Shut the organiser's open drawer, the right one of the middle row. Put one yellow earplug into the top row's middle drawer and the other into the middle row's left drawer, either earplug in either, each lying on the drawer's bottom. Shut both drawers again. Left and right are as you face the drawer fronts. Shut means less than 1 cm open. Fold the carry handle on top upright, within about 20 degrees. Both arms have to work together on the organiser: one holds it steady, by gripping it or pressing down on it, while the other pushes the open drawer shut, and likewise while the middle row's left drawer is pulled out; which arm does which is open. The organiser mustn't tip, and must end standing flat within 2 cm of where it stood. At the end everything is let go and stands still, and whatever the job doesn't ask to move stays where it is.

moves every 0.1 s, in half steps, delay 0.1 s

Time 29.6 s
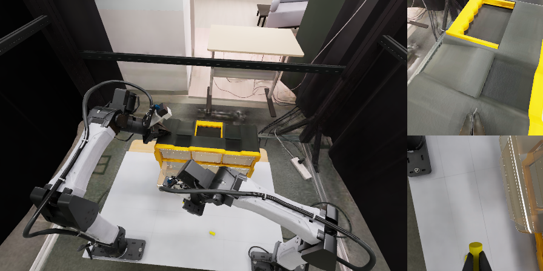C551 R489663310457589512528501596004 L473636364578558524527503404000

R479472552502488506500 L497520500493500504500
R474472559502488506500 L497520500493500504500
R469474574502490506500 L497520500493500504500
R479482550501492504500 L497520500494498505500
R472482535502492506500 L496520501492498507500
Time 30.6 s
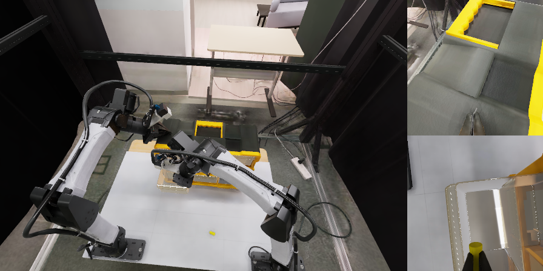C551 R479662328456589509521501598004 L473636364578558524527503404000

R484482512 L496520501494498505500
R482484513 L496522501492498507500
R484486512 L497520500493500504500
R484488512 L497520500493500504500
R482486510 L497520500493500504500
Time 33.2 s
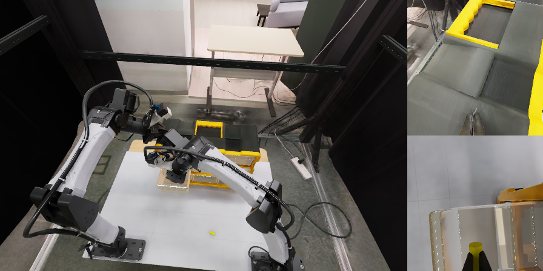C551 R473669332458591506518502598004 L473636364578558524527503404000

R502564499500494484500 L497520500493498504500
R503548497501494489500 L497520500493500504500
R503538497502496490500 L497520500493500504500
R505530496502498490514 L497520500493498504500
R503526497502498493514 L496520501494498505500
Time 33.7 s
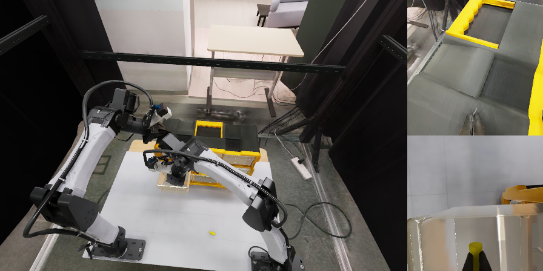C551 R473674332461592504515502599009 L473636364578558524527503404000

R502526496502498493507 L496522501492498507500
R503524495502498493500 L497520500491498505500
R503524495501498492500 L497520500493500504500
R503518495502498493500 L497520500493500504500
R503494497503502500500 L497520500493500504500
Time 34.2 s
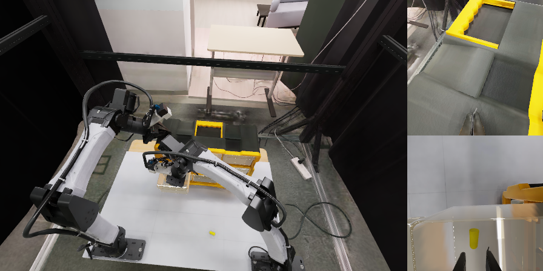C551 R473676332463593504515501599017 L473636364578558524527503404000

R505474496501504504500 L496520501494498505500
R506438498503508513500 L496520501494498505500
R507406496504510520500 L496522501492498507500
R508392488514510522500 L497520500493498504500
R507380478524508524500 L497520500493500504500
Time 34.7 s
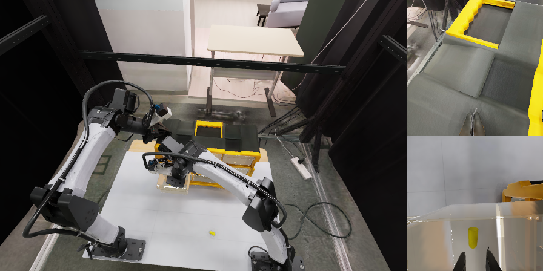C551 R474674331463593506516500599017 L473636364578558524527503404000

R506402464535504520500 L497520500493500504500
R508438451542500509500 L497520500493498504500
R511468448544498499500 L496520501494498505500
R516478457547500496500 L496522501492498507500
R518480466549500495500 L497522500492498507500
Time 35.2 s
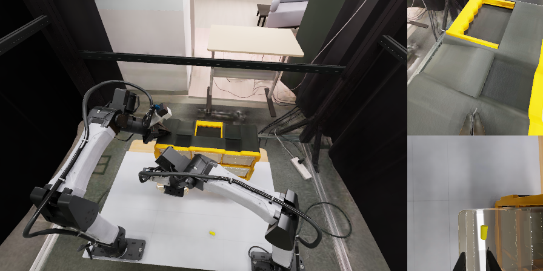C551 R472665321455585526512477597017 L473636364578558524527503404000

R519474473553500497500 L497520500493500504500
R519480479553500497500 L497520500493500504500
R518484484554500495500 L497520500493500504500
R522490494554500495495 L497520500494498505500
R523494502556500497495 L496520501494498505500
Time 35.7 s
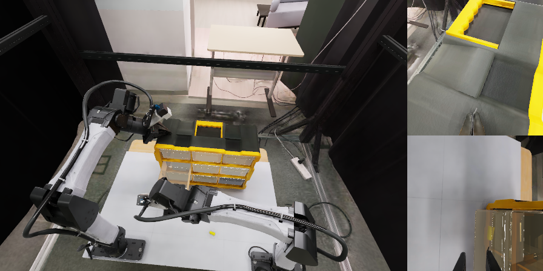C551 R471669313455575549505448585015 L473636364578558524527503404000

R523500509556500497495 L496522501492498507500
R523502512556500494500 L497520500493500504500
R525506513554498493500 L497520500493500504500
R523506514554498493500 L497520500493500504500
R525500523553498491495 L496520501494498505500
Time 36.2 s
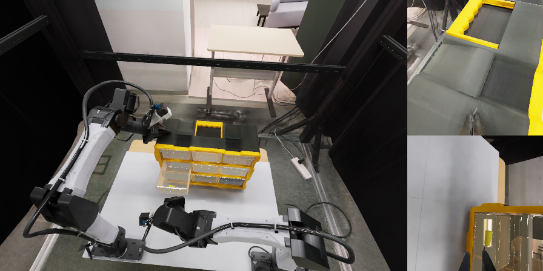C551 R471677313452555568501422563010 L473636364578558524527503404000

R528494529550498491495 L496520501494498505500
R531488548546498489500 L496522501492498507500
R533488559544498486500 L497520500493498504500
R532486573538500486500 L497520500493500504500
R533492585534502484500 L497520500493500504500
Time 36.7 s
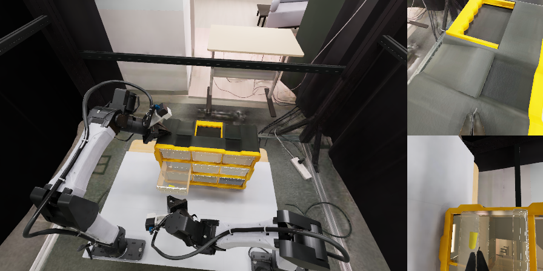C551 R473676320449532579500407538000 L473636364578558524527503404000

R526500591525500483500 L497520500493498504500
R522504592521498485500 L496520501494498505500
R515504566512498487500 L496522501492498507500
R513504558509496489500 L497520500494498505500
R506498553509496495500 L497520500493498504500
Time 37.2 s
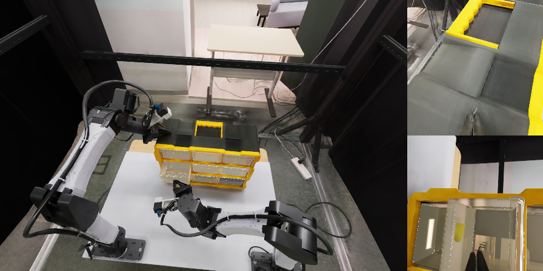C551 R477676334451525584494403525000 L473636364578558524527503404000

R507496557509496498500 L497520500493500504500
R505496546506498498500 L497520500493500504500
R503492540 L497520500493498504500
R500488537 L497522500494498505500
R499482538504498505500 L496522501492498507500
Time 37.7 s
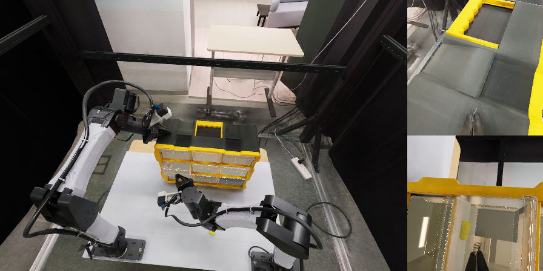C551 R478679341451525584490403522000 L473636364578558524527503404000

R497476537504500507500 L496520501491498505500
R495472534504500507500 L497520500493500504500
R495470534504500507500 L497520500493500504500
R496468535504500510500 L497520500493500504500
R495468534504500510500 L496520501494498505500
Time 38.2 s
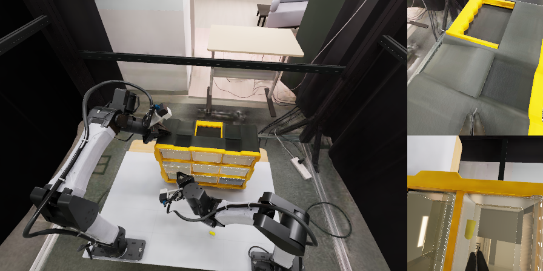C551 R479680345451525583489403522000 L473636364578558524527503404000

R495468528502500509500 L496520501492498507500
R494468524502500509500 L496522501492498507500
R494468521504502507500 L497520500493498504500
R494468521504502507500 L497520500493500504500
R494468521504502507500 L497520500493500504500
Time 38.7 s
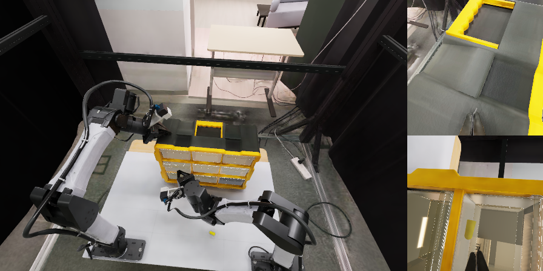C551 R479680346450525583489403522000 L473636364578558524527503404000

R493468519502502509500 L497520500493498504500
R497474515502502509500 L496520501494498505500
R499484508 L496522501492498507500
R500492503 L497522500491498505500
R500492503 L497520500493500504500
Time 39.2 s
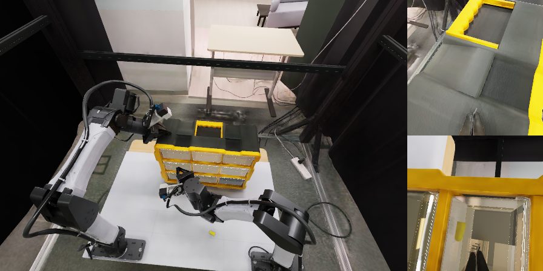C551 R478677348450522584491403521000 L473636364578558524527503404000

R500494503 L497520500493500504500
R500494500 L497520500493500504500
R500496500 L496520501494498505500
L496520501492498507500
L496522501492498507500
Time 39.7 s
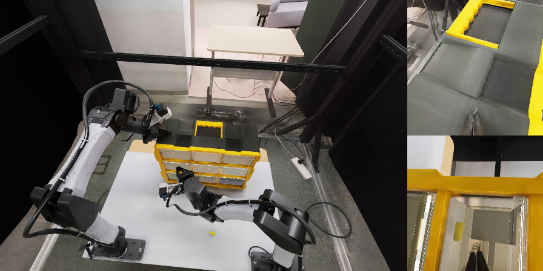C551 R478676349450522584493402521000 L473636364578558524527503404000

L497520500493500504500
L497520500493500504500
R501494483 L497520500493500504500
R504490465 L496520501494498505500
R513480441 L496522501492498507500
R523470419 L496522501492498507500
R523482432 L497520500493500504500
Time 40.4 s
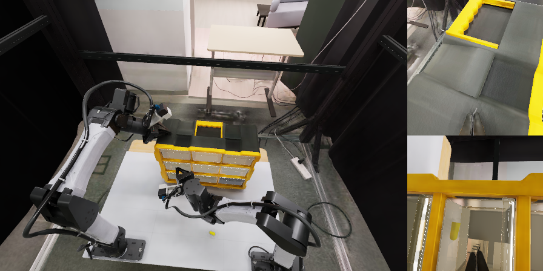C551 R478672343449520583494402520000 L473636364578558524527503404000

R545466461511506501509 L497520500493500504500
R567456479521508503509 L497520500493500504500
R583436486530508504512 L496520501494498505500
R588424495534508502508 L496522501492498507500
R591426501534510500512 L496522501492498507500
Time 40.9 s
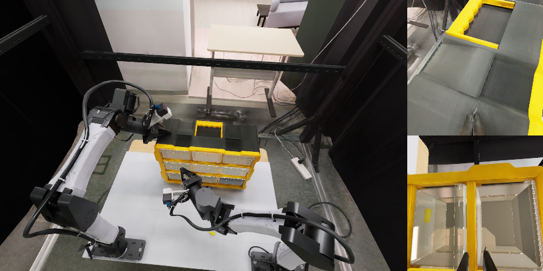C551 R488656338449501586507400505015 L473636364578558524527503404000

R589434502531510497508 L497520500493500504500
R572448498527506495508 L497520500493500504500
R559458494523504493505 L497520500493500504500
R532488491515500490500 L496520501494498505500
R513510491507498486500 L496522501492498507500
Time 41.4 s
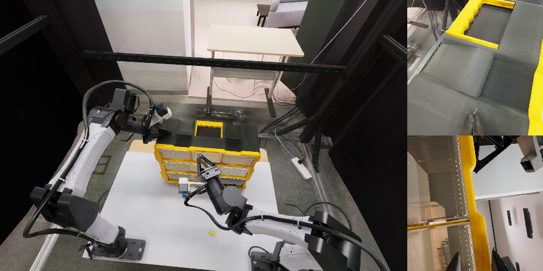C551 R502640340457481588514402486027 L473636364578558524527503404000

R503524492501496486500 L496522501492498507500
R503526492500498487500 L497520500493500504500
R505526490498498489500 L497520500493500504500
R505526490498498489500 L497520500493500504500
R502518493499498493500 L496520501494498505500
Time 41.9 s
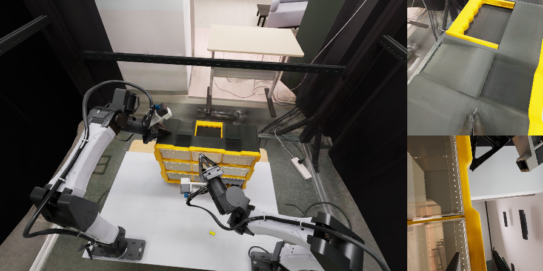C551 R502641340455482588510402485027 L473636364578558524527503404000

R500510494 L496522501492498507500
R500506497 L496522501492498507500
L497520500493500504500
L497520500493500504500
L497520500493500504500
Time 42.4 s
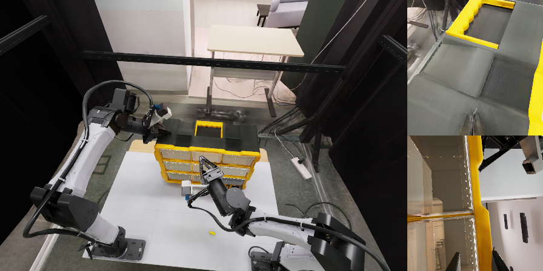C551 R503643339454483587508401485027 L473636364578558524527503404000

L497520500494498505500
R505498506 L496522501492498507500
R509498511 L496522501492498507500
R517500520 L497520500493500504500
R520502523 L497520500493500504500
R517502523 L497520500493500504500
R513502518 L497520500494498505500
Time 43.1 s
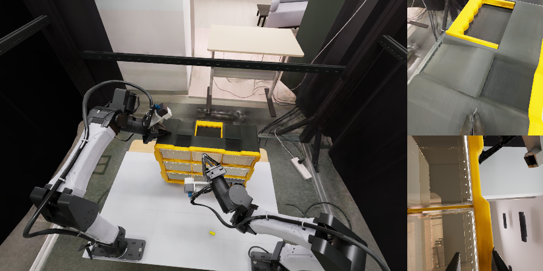C551 R506642343455482588508402484027 L473636364578558524527503404000

R508502512 L496522501492498507500
R505504509 L496522501492498507500
R505504509 L497520500493500504500
R506504510 L497520500493500504500
R506504510496500501492 L497520500493500504500
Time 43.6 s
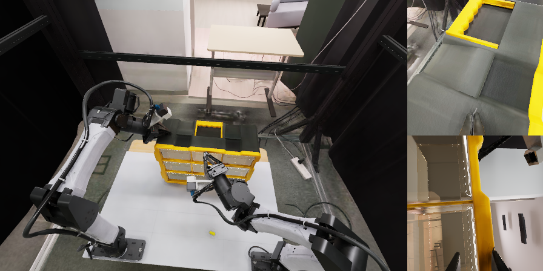C551 R506642343453482586508402484027 L473636364578558524527503404000

R506504510496502501492 L496520501494498505500
R506504510496502501485 L496520501494498505500
R506502510497504503487 L496522501492498507500
R506498510498504504490 L497520500493498504500
R508492506500504506493 L496520501493500504500
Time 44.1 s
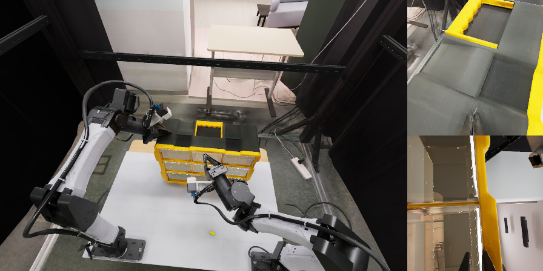C551 R506644343451484586506401486009 L473636364578558524527503404000

R508492506500504506495 L496520501493500504500
R508492506500504506495 L496520501494498505500
R507492499500504506492 L496522501494498505500
R506492492500504506492 L496522501494498505500
R506492476500504506492 L496520501494498505500
R508494464500506506492 L497520500494500505500
R507494447500506506492 L497520500493500504500
R506494437500506506492 L496520501493500504500
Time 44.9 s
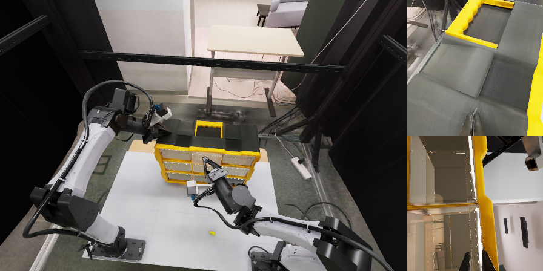C551 R506644338451484586507401485009 L473636364578558524527503404000

R505494429500508506492 L496520501494498505500
R506494434500508506492 L496520501494498505500
R508494454498508504492 L496522501494498505500
R508494464498508504492 L496520501494498505500
R508492467498508504492 L497520500493500504500
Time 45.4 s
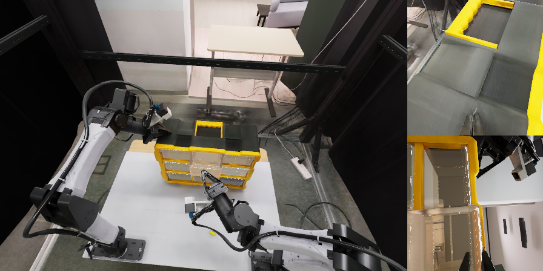C551 R504644325450484585507401485009 L473636364578558524527503404000

R509492468498508504492 L496520501493500504500
R511492472500508506492 L496520501494500505500
R510492478500508506492 L496520501494498505500
R510492481498508504492 L496520501494498505500
R510492484498508504492 L496520501494498505500
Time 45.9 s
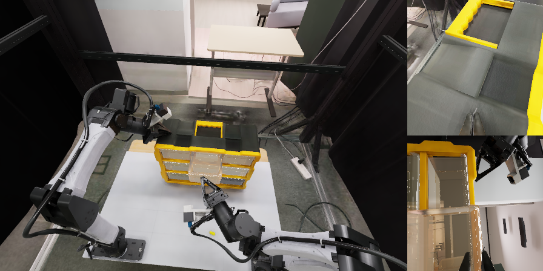C551 R504644320451484585507401485009 L473636364578558524527503404000

R510492484500508506492 L496520501494498505500
R510492484500508506492 L496520501494500505500
R509492487498508504492 L496520501493500504500
R510492494498508504492 L497520500494500505500
R511492498498506504492 L496520501494498505500
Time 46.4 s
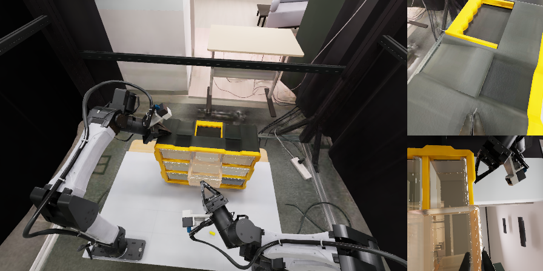C551 R503644316451484586507401485009 L473636364578558524527503404000

R511492501498506504492 L496520501494498505500
R511492501500506506492 L496520501493498504500
R511492501500506506492 L496520501493500504500
R511492501498506504492 L496520501494500505500
R511492501498506504492 L496520501494498505500
R511492504500506506492 L496520501494498505500
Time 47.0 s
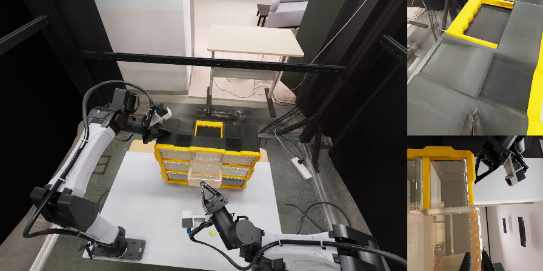C551 R503644316451484586507401485009 L473636364578558524527503404000

R511492504500506506492 L496520501494498505500
R510494505498506504492 L496520501494498505500
R510494505500506503492 L496520501494500505500
R510494505500504503492 L496520501494500505500
R507494505 L496520501494498505500
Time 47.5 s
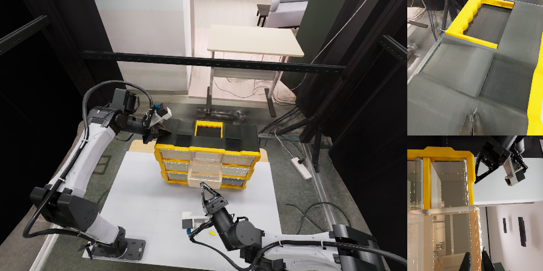C551 R504644315451484586507401485009 L473636363578558524527503404000

R507494505 L497520503494498505500
R507494505 L497520503494498505500
R505494503 L497520503494498505500
R505494503 L497520503494498505500
R504494502 L495520504494498505500
R501494502 L495520507495498507500
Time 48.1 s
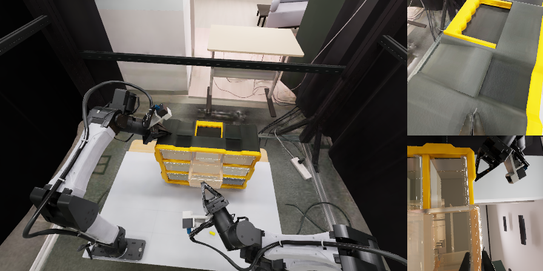C551 R504644316453484587507401486009 L474636363579557523527501404000

R500494500 L495520507497498505500
R498494501 L494520508497498505500
R498494501 L495520507497498505500
R498494501 L495520507497498505500
R497494500 L494520508497498505500
R497494497 L495520510497498505500
R496494498 L495520510497498505500
R496494498 L495520510497498505500
R497494497500498503523 L495520510497498505500
R497494497500498503523 L495520510497498505500
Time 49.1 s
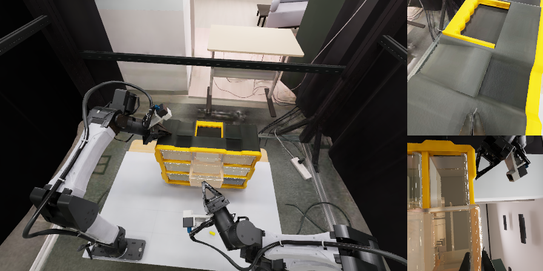C551 R505643316454484587508401486014 L474636362579557522526501404000

R495498497500498500516 L495520510497498505500
R482514497499496493500 L495520510498498507500
R482514497501496492500 L495520510498498507500
R483514496501496492500 L495520510497496505500
R483514483500496494500 L495520510497496505500
R481514469500496494500 L495520510497498505500
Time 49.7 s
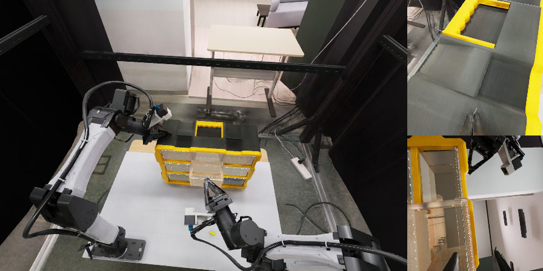C551 R507641317456482588512402485031 L474636362579557522526501404000

R487526458490496495500 L495520510497498505500
R491538453481496493500 L495520510497498505500
R503548463472500498500 L495520510498498507500
R512544474465504509500 L495520510498498507500
R516542481464506513500 L495520510497498505500
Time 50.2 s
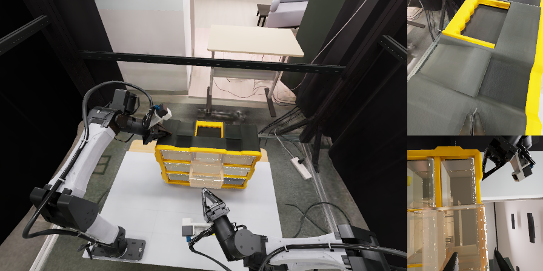C551 R505648310455495589505400497031 L474636362579557522526501404000

R516538481463506519500 L494520511497496505500
R513536481464504523500 L495520510497496505500
R511536482464504523500 L495520510497498505500
R510540481464504523500 L495520510497498505500
R509540479463504524500 L495520510497498505500
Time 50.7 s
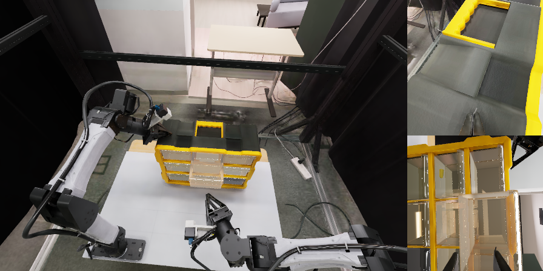C551 R509656308460514590507402519031 L474636362579557522526501404000

R507544478460504524500 L495520510498498507500
R506546476456504525500 L495520510498498507500
R504552470451504526500 L495520510497498505500
R501560467447504527500 L495520510497496505500
R500566466444504524500 L495520510495496507500
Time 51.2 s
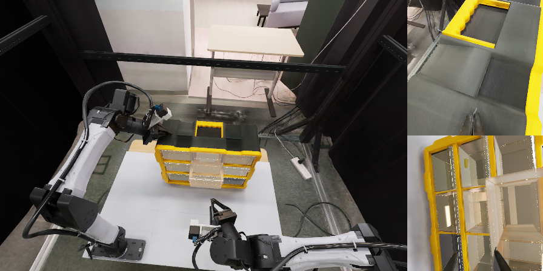C551 R513664305464534587516410541031 L474636362579557522526501404000

R498572464443502523500 L495520510497498505500
R500574466442502518500 L495520510498498507500
R504578465442502516500 L495520510497498505500
R507578465442504513500 L495520510497498505500
R510578465443504510500 L495520510497498505500
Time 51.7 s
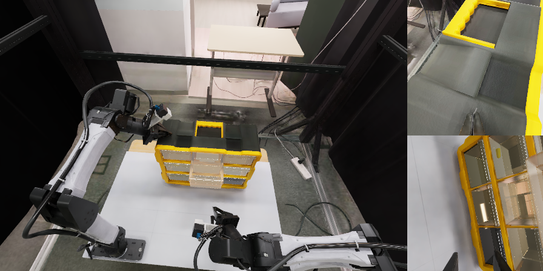C551 R514674300461555574527430566031 L474636362579557522526501404000

R514580464443502507505 L495520510497498505500
R517582462441502506505 L495520510497498505500
R523588459442500503500 L495520510497498505500
R527598458439498500500 L495520510497498505500
R530602455439498497500 L495520510497498505500
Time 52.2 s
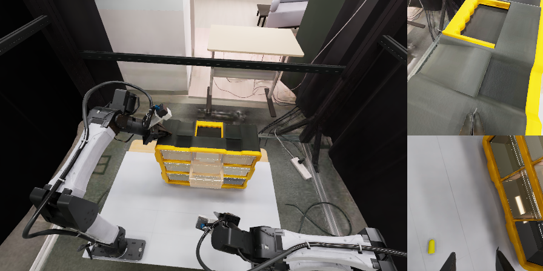C551 R516683298458572556537458583035 L474636362579557522526501404000

R529598451442496497500 L495520510497498505500
R523580453455494497500 L495520510497498505500
R520572456459494498500 L495520510497498505500
R519566460462496499500 L495520510497498505500
R524568463464496494500 L495520510497498505500
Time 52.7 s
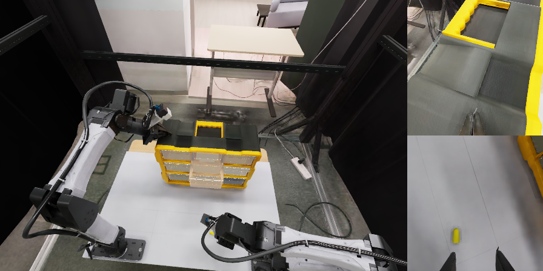C551 R518692294455581538540480590035 L474636362579557522526501404000

R524564463466494495500 L495520510498498507500
R521556466474494494500 L495520510497498505500
R521554466475494492500 L495520510495496507500
R522554468475494492500 L495520510495496507500
R525558468474496494500 L495520510498498507500
